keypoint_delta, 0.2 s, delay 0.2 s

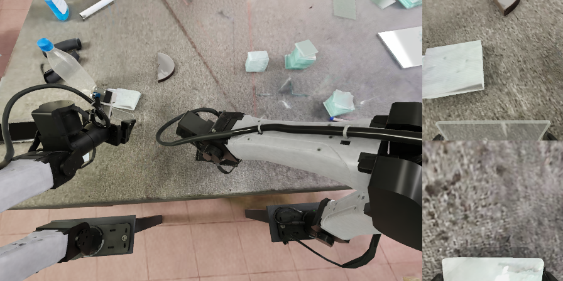R 34 550 156, 3 98 17, 99 0 -14, 73. L -261 506 257, 22 63 74, 94 5 -32, 73. Camera 574, 3 94 35, 100 -3 0

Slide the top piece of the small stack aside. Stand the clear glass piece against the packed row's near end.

R500507502514500509500497506 L474525493495463533503472515
